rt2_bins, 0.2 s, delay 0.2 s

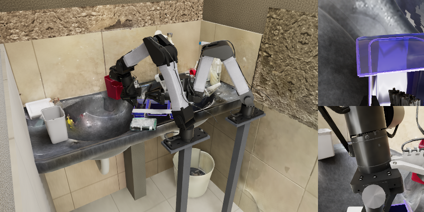R 289 222 117, 60 80 -2, 80 -60 1, 8. L 352 267 39, 7 -26 -96, -62 -77 16, 2. Camera -682 735 663, 75 -45 -49, -51 -86 0

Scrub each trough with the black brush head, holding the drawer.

0 139 121 130 128 128 121 255 128 128 128 128 128 128 255
